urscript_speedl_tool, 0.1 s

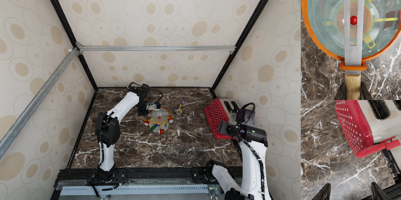R 441 653 322, 20 85 50, 93 0 -37, 60. L -21 734 471, 24 97 4, 8 2 -100, 20. Camera 885, 1 77 63, 100 -1 0

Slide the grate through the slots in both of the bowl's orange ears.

speedl(in_tool([0.000, 0.000, 0.000, 0.00, 0.00, 0.00]), a=5) # right
rq_move(90) # right
speedl(in_tool([0.016, -0.001, 0.005, 0.00, 0.00, 0.00]), a=5) # left
rq_move(205) # left
